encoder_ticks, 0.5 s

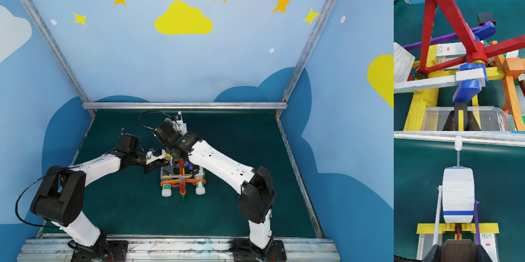R joints 52 108 103 -50 32 36, 374 5 217, 71 4 -71, 6 -100 1, 37. L joints -16 97 54 -9 54 56, 327 76 108, 13 -86 -49, -99 -8 -13, 11. Camera -99 -61 871, 63 -1 -78, -1 -100 0
2638,3275,3217,1483,2410,2461,37,1871,3156,2658,1941,2659,2680,11

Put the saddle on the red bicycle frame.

2637,3275,3227,1479,2408,2461,26,1871,3156,2658,1941,2659,2680,0
